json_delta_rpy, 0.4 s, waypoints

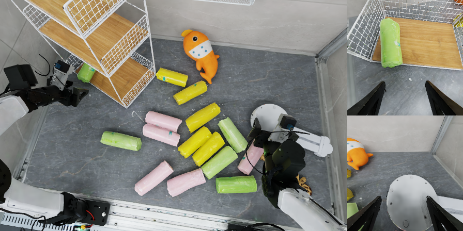R 378 -309 84, 92 -9 -39, -9 -100 1, 88. L 424 416 66, 63 -27 -73, -36 -93 4, 76. Camera 150 -3 723, 31 5 -95, 15 -99 0

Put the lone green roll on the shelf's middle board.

{"right": {"position": {"x": 0.1, "y": 0.0, "z": 0.2}}, "left": {"position": {"x": -85.0, "y": -93.5, "z": 43.0}, "rotation": {"roll": -1.2, "pitch": -0.5, "yaw": -30.4}, "grip": 0.87}}
